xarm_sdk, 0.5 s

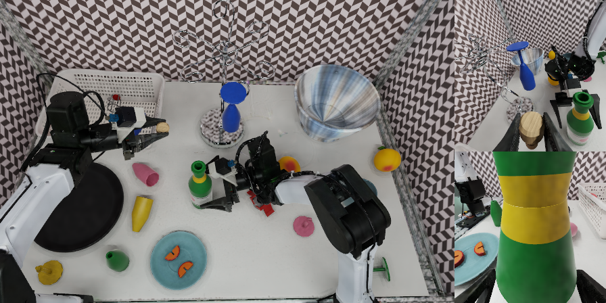R 307 39 82, -16 97 -19, 99 16 -2, 94. L 373 126 271, 31 -94 -16, -93 -25 -28, 28. Camera -12 4 851, 49 -4 -87, -2 -100 3
right.set_servo_cartesian([307.5, 38.6, 81.9, -175.3, -78.8, 94.5])
right.set_gripper_position(842)
left.set_servo_cartesian([372.6, 125.6, 270.6, -120.6, -71.1, -132.7])
left.set_gripper_position(249)

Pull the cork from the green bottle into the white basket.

right.set_servo_cartesian([310.3, 19.4, 126.1, -189.9, -81.1, 111.1])
right.set_gripper_position(850)
left.set_servo_cartesian([418.0, 175.2, 217.0, -153.4, -63.7, -91.8])
left.set_gripper_position(0)
